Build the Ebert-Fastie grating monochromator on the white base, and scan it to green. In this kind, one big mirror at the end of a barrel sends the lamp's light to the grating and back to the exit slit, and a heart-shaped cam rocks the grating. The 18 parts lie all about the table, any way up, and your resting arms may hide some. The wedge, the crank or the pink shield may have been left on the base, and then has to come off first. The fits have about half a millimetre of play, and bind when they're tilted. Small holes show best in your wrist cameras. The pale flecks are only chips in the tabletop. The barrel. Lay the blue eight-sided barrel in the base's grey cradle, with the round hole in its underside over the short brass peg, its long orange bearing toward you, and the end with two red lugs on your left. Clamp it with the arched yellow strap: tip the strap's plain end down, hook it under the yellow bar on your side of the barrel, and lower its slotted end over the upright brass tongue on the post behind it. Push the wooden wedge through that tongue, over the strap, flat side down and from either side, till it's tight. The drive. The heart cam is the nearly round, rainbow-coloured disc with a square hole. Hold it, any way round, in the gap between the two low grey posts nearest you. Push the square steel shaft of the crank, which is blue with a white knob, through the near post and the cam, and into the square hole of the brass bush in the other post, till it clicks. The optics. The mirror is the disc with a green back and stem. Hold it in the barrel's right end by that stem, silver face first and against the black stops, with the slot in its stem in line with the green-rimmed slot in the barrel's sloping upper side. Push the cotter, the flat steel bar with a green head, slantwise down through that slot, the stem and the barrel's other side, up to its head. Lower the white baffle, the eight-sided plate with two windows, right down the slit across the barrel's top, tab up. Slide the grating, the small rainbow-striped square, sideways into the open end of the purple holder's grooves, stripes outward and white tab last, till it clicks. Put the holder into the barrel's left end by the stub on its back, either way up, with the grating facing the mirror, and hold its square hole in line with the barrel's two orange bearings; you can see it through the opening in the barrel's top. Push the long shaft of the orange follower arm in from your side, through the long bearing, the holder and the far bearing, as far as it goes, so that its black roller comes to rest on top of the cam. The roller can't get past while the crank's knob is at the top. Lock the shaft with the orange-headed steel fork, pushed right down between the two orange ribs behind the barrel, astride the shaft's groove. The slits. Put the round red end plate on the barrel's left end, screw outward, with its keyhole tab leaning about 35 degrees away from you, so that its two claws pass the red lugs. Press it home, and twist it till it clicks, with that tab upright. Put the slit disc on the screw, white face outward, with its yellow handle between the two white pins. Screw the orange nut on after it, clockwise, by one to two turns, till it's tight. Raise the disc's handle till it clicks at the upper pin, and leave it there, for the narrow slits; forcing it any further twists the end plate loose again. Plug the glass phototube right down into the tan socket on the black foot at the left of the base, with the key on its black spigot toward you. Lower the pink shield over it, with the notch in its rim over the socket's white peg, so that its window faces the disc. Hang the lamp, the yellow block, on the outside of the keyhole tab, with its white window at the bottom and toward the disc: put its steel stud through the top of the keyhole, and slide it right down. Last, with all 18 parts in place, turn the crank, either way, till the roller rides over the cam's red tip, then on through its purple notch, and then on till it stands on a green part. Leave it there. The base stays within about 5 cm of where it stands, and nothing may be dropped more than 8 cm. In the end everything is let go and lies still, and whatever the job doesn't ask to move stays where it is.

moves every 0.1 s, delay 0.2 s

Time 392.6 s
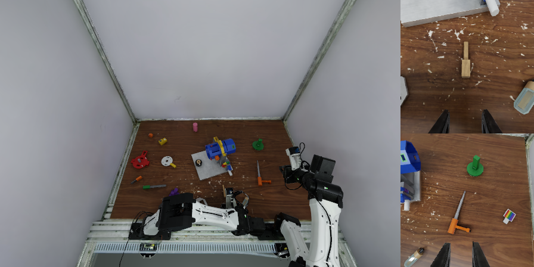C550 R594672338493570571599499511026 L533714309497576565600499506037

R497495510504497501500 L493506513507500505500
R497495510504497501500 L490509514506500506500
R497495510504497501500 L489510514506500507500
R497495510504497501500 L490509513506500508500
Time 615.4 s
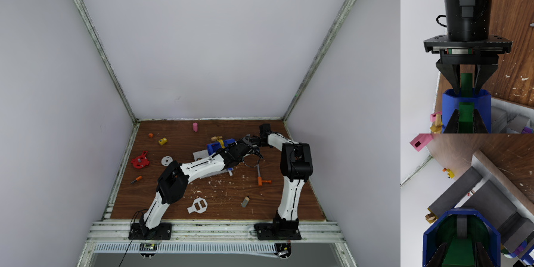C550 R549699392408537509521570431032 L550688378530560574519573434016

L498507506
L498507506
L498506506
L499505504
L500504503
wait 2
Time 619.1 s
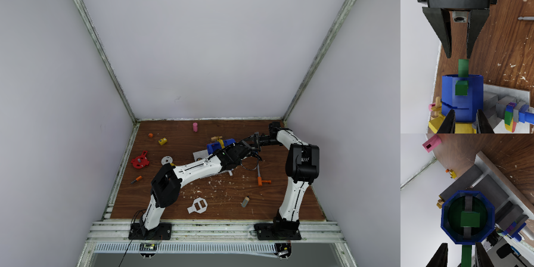C550 R560692390409540513522572434032 L544684370528564572520569431025

R515488515510501488500 L477509452479496497500
R517487517511501486500 L476508451479495497500
R517487517511501486500 L477507453480495497500
R519485518512502485500 L474507452480494497500
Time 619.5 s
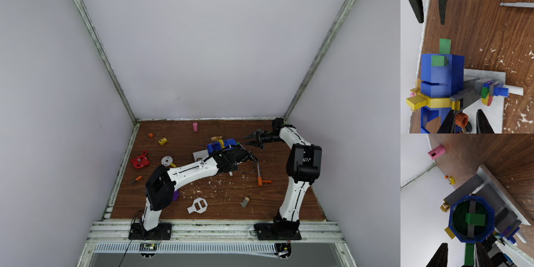C550 R564689394414547517529575440032 L537688360524575562524557422025

R520484517512502484500 L473508451479493497500
R519485515511502485500 L474508453480494498500
R520479516512502485500 L473507452480493499500
R521476516513503484500 L472508451480492499500
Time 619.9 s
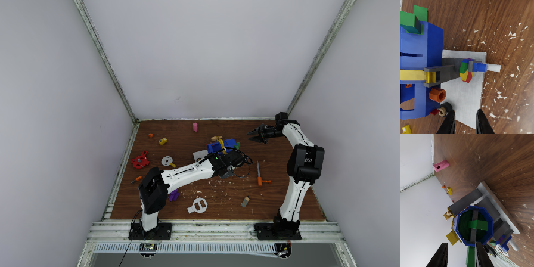C550 R569686399421556525538576447032 L529692351520584551531544416025

R519477514512503485500 L473507454481492500500
R520475512513503484500 L470507453480491500500
R521472512513503483500 L469507452480490501500
R520473511512503484500 L470506454482491501500
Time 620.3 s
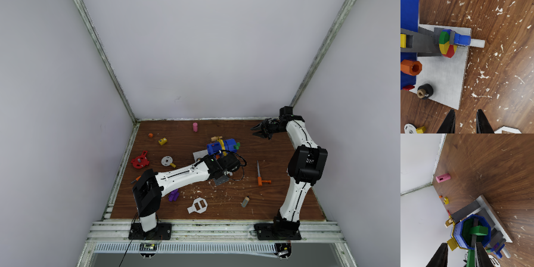C550 R575680404430563533546576454032 L522696342515591539539531413025

R521469510513504484500 L468506453481490502500
R521467508513504483500 L467506452481489503500
R520470507512503484500 L469505455482490503500
R520465506514504483500 L467506454482489504500
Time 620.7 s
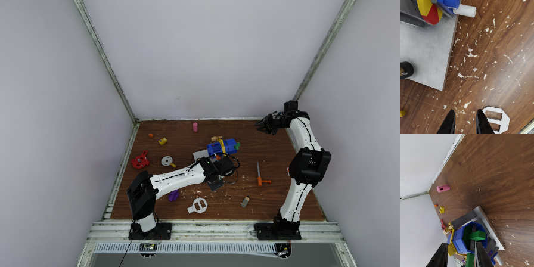C550 R580673406441568543556573460032 L513699333510596528548520414025

R522463503514504483500 L466507452482487505500
R520466502512504484500 L468506455483488505500
R520461501513504483500 L468509455483488505500
R520459499513504483500 L467513456483488505500
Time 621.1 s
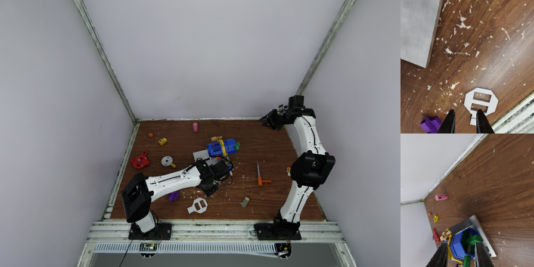C550 R585664407453571552565568466032 L505702325504599516557511419025

R519462497512504484500 L468514457484489505500
R519459493513504483500 L477516466488492504500
R519457489513504482500 L487517475492495502500
R518459489512504483500 L493517482494498500500
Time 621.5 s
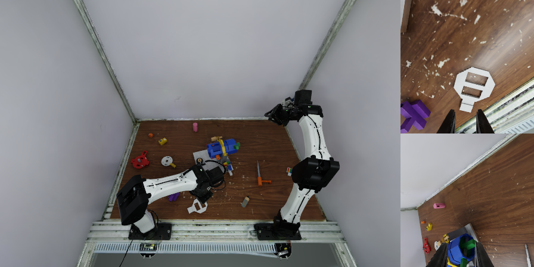C550 R590654407465570562573562471032 L497708316498600504566505425025

R517457486512504483500 L497510485496499499500
R517458483512504482500 L499504486496500499500
R517459481511504482500 L499499487496500499500
R516460476511503482500 L497499486496500500500
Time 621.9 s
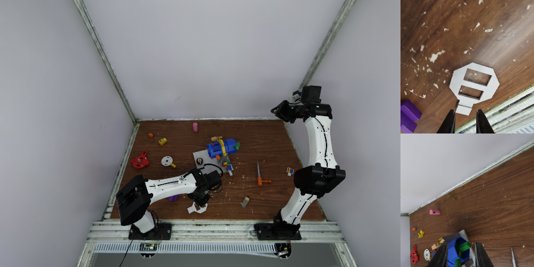C550 R594642402477567570581554475032 L495713314497600502568503427025

R515461473510503482500 L495499485495501501500
R514464470510503482500 L494499485495501502500
R511475479507502486500 L494498485495501502500
R509482477505501486500 L494498485495501502500
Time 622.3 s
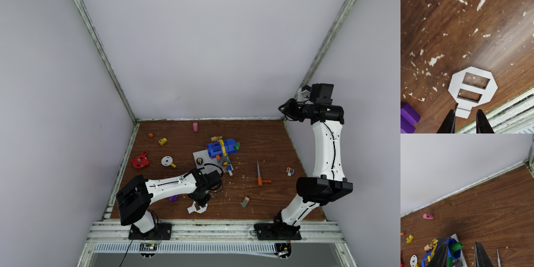C550 R597630393489562577588543479032 L496714315498600502568503427025

R509487475503501485500 L494498485495501502500
R509488469503501484500 L494498485495501502500
R508488476503501487500 L494498485495501502500
R507492472503499487500 L494498486496500502500
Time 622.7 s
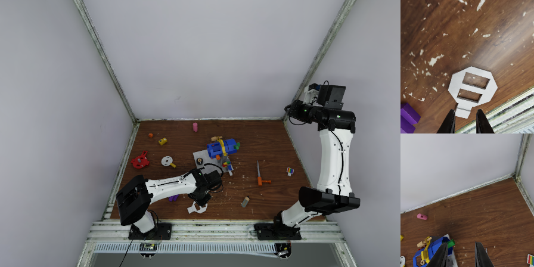C550 R598623384496558581593533481032 L496714315498600502568503427025

R506500470501498486500 L494498490497500502500
R505506465500497484500 L495498494
R504501475501497487500 L496498496
R502506477500496488500 L496498497
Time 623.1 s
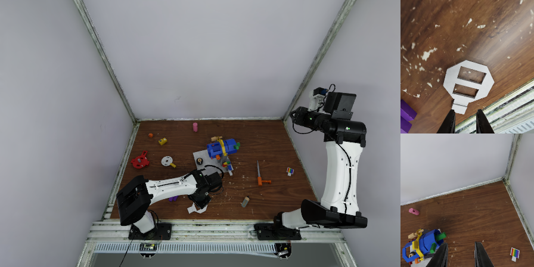C550 R599621372501557582596522483032 L495714312497600499568502426025

R502516478499495488500 L496498497
R501527474496494488500 L497498497
R501516483499495490500 L497498497
R500515487501494491500 L497498498
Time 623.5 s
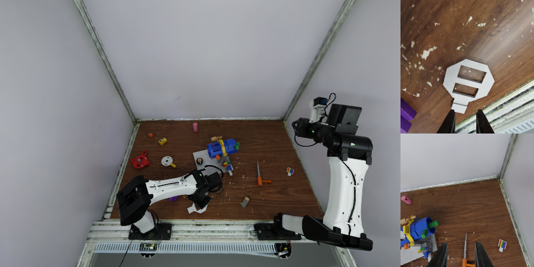C550 R599625361503558581599511488032 L495714312496600499568502426025

R498523489499493492500 L497498498
R497534487497492493500 L497498498
R497521494499492495500 L497498498
R497520497501492496500 L497498498
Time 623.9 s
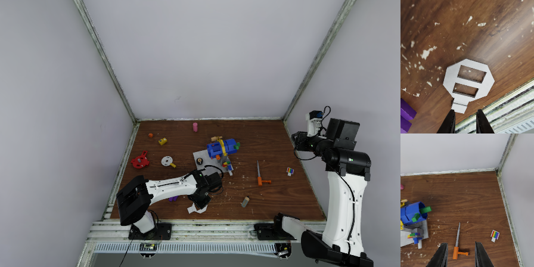C550 R598634352504561579600503492032 L495714312496600499568502426025

R496524498501491496500 L497498498
R494535495499490497500 L498498498
R495522499501492497500
R495520501502492498500
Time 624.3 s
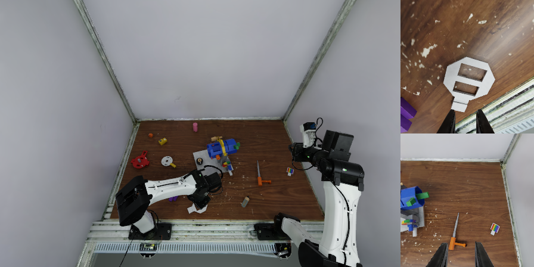C550 R597645347501564577600500499032 L495713311496600499568502426025

R495523502502492498500
R494532499500492499500
R495524501501493499500
R496518503502493499500
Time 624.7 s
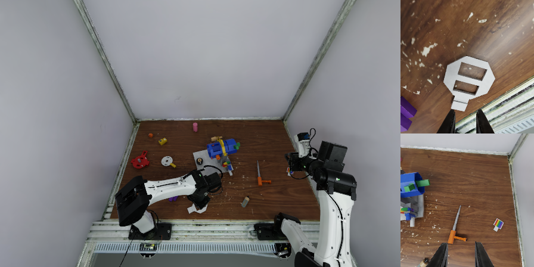C550 R596655342498566575600498505032 L494713311496600499568502427025

R497514505503494499500
R497514505502494500500
R497512505502495500500
R497508505502495500500
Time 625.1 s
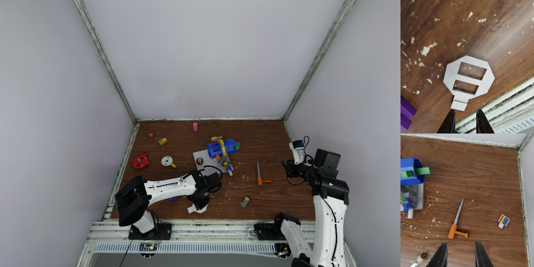C550 R594664340494568574600498509032 L494713311496600499568502427025

R497506505503496500500
R498505505503496500500
R498505505502497500500
R498505506502497500500
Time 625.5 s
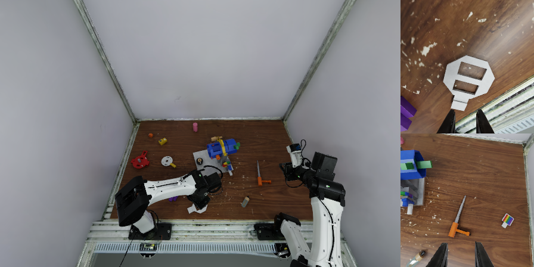C550 R594668339492568573599499512032 L494713311496600499568502427025

R498505506502497500500
R499503506502497500500
R499499506502497500500
R499497506503498500500
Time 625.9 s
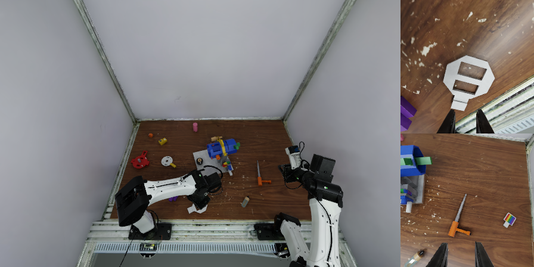C550 R593671339491568572599499513032 L494713311496600499568502427025

R499497506502498501500
R499497506
R499497506
R499497506
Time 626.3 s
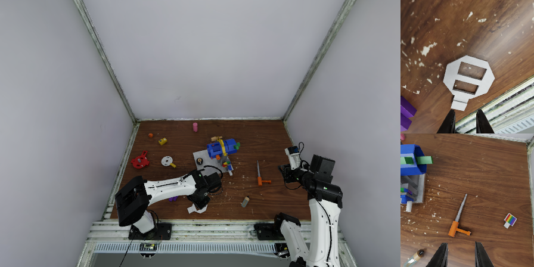C550 R593671339491568573599498514032 L494713311496600499568502427025

R500497506
R500497506
R500498506
R499498506
R499498506
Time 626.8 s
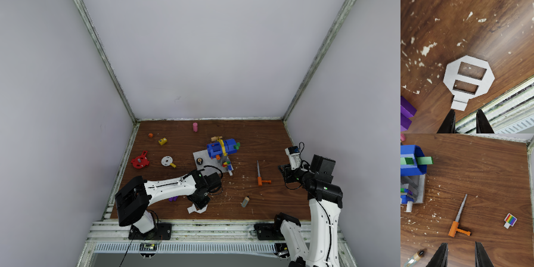C550 R593671339491568573599499514032 L494713311496600499568502427025

R499498506
R499498506
R499498506
R499498506
R499498506
R500498506
R500498505
R500498503
R500497502
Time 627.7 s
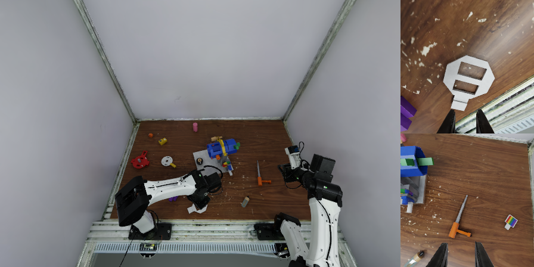C550 R593671340490568573599499515032 L494713311496600499568502427025

R500497502
R500498501
R500498502
R500498501
R500498501
R500498501
R500498501
R500498501
R500498501
R500498501 L501508500500500500540
R500498501 L502516500499500500540
R500498501 L503522501499500499540
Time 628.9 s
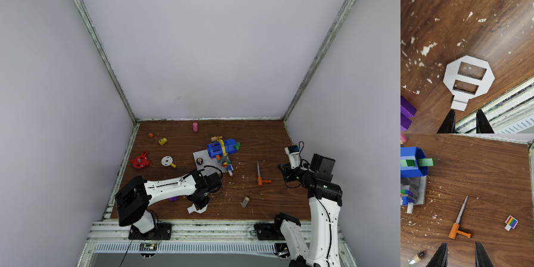C550 R593671340489567573599499515032 L494713311496600499568502427034

R500498501 L506524502500500499531
R500498501 L507521504500500499521
R500498501 L507518504500500498507
R500498501 L507516504
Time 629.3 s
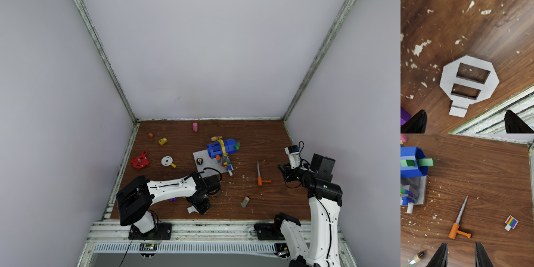C550 R593671340489567573599499515032 L493718310495600497568501427091

R500498501 L505516503
R500498501 L505515503
R500498501 L504513504
R500498501 L504513503
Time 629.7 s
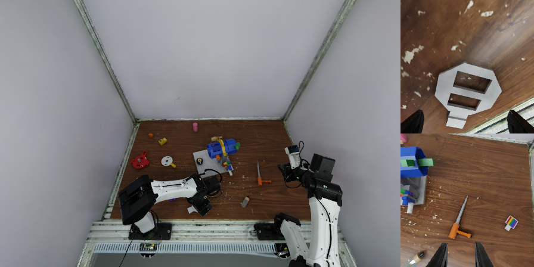C550 R593671340489567573599499515032 L494722310496600498568501427094

R500498501 L504514503
R500498501 L503513503
R500498500 L503511503
R501498500 L503508503
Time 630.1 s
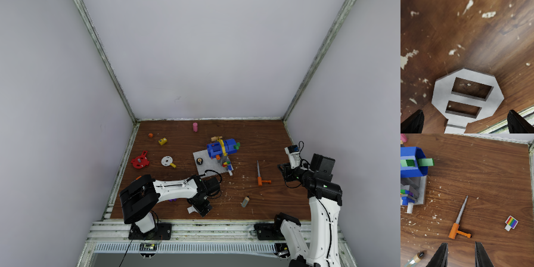C550 R593671340489567573599499515032 L494724310497600498568500427094

R501498500 L503506503
R500498500 L502506503
L502506502
L502506502
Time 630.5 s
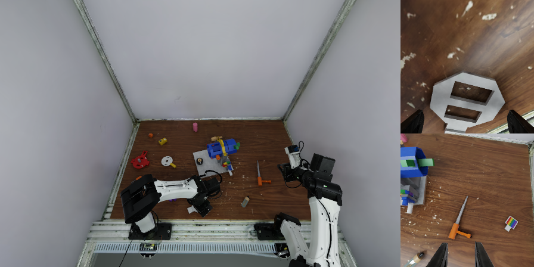C550 R593671340489567573599499515032 L494725310497600498568500427094

R500498500 L502506502
L502506502
L502506502
R501498500 L502505502
R501498500 L501503502
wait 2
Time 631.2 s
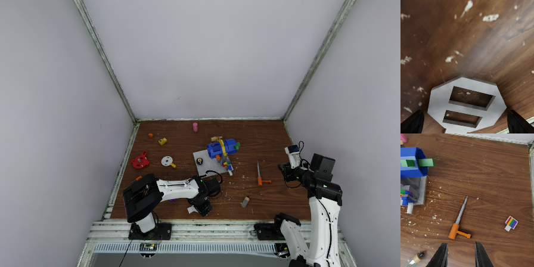C550 R593671340489567573599499515032 L495726310497600497568500427094

hold
L499500500500500501468
L499500500500500501468
L499500500500500501483
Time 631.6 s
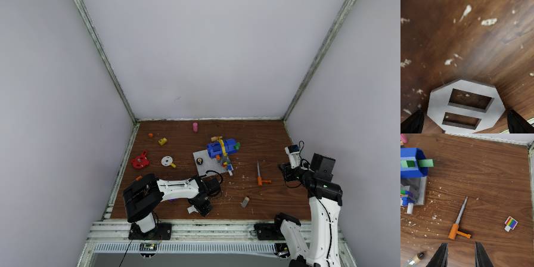C550 R593670340489567573599499515032 L495727311497600498568500427087

L499500500500500501484
L500500500500500500484
L500500500500500500484
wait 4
R490497498498493496495 L499491500
R481493495497487491495 L499482500
R474495494495481488500 L500474500
R474502493494481485500 L501466500
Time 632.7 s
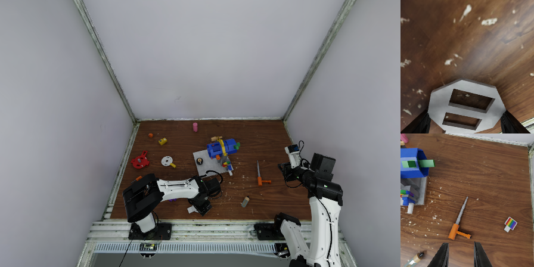C550 R592669341488567573598498519028 L495726310497600497568500427079

R477509492493482484500 L504461506502499498490
R479512492494482483500 L504460510504498497490
R484510493496485483500 L504459518506496496490
R488508494497487484500 L502457525509494494490
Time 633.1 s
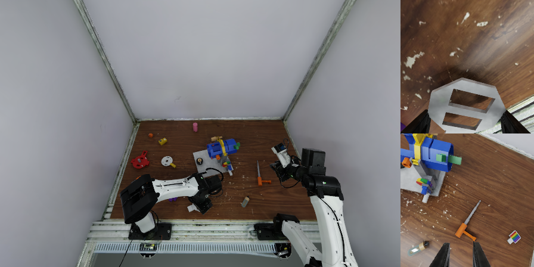C550 R581668339478571567590487543027 L496719311497600498568500427079

R490507495498488485500 L501455530511494494490
R491506495499489486500 L499454532513493493490
R491506495499489487500 L498454533513493493490
R490505494499489487500 L496454533514492493490
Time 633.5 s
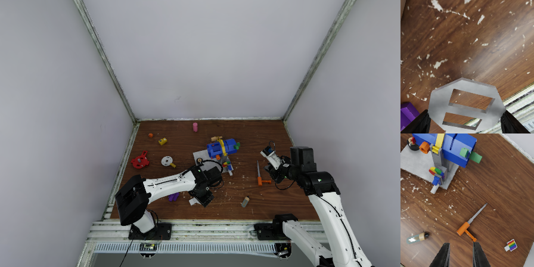C550 R574669338476575561578477559027 L498709318503600504572501430079

R495504496500493489500 L497464525511494495490
R495505496500493489500 L496463525512494495490
R495505495501492489500 L494461526513493494490
R491505494501489488500 L492454532515492493490
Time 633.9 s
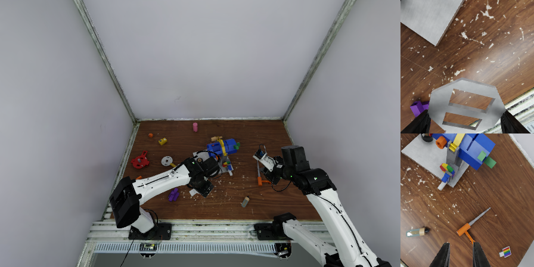C550 R569670336475578558567471568027 L498699326508599514577503436079

R495504496501492490500 L494459526513493493490
R495503496501493490500 L493458526513493493490
R494503495502492489500 L490457525513492494490
R490503493502489488500 L486452529515491493490
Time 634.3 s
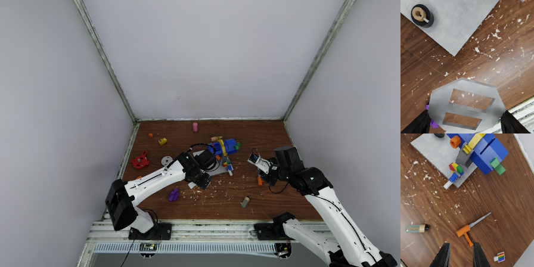C550 R565671335474579556556465575027 L497690333511597523581505441079

R495503495502492490500 L489457523514493493490
R496503496503493490500 L487456521514492493490
R495503495503492490500 L485455521514492494490
R491503493504489489500 L482450525516490493490
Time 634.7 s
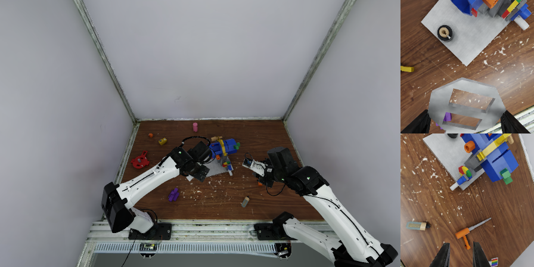C550 R561671333473580554543460581027 L494682340514593533585506448079

R495503496503493490500 L485457520514492494490
R496502496504493490500 L483456518514492493490
R495501495505492490500 L481454517514491493490
R491501493506489489500 L477448520516489493490
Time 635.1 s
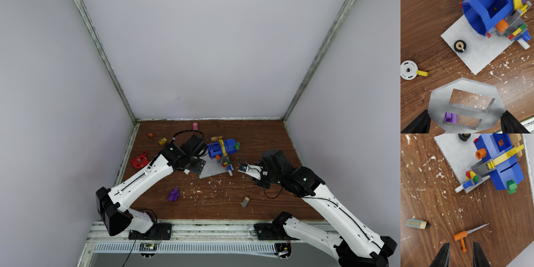C550 R557672331473581552530456584027 L490672345515589543589507455079

R496501496505493491500 L482455515514492494490
R496501496505493490500 L481455514514491494490
R495501495506492490500 L478454513514491494490
R491500492507489489500 L474449516516489493490
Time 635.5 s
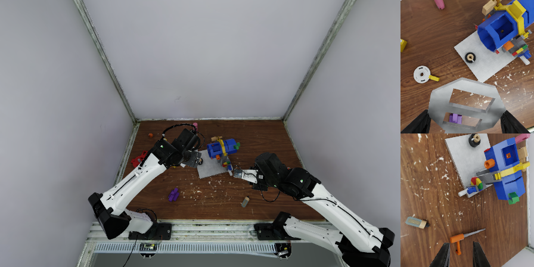C550 R552672329472581552517451585027 L485663350515584552593506463079

R491500492507488489500 L470443513518488492490
R491500492508488489500 L469442510518488492490
R491500493508488489500 L469445508517489492490
R491500491509488489500 L469446506517488492490
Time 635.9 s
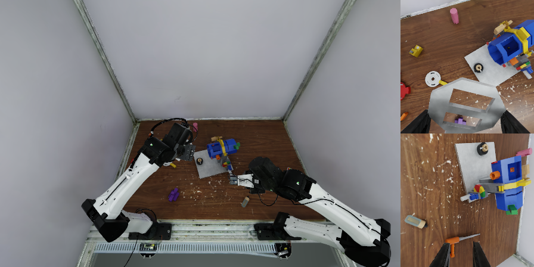C550 R547672325470580552501446584027 L479653354514578561596505472079

R491499492510488490500 L468447503516488492490
R492498492510489491500 L469448502516489493490
R492498492511489491500 L467447499517489492490
R490497491512488491500 L467447497517488492490
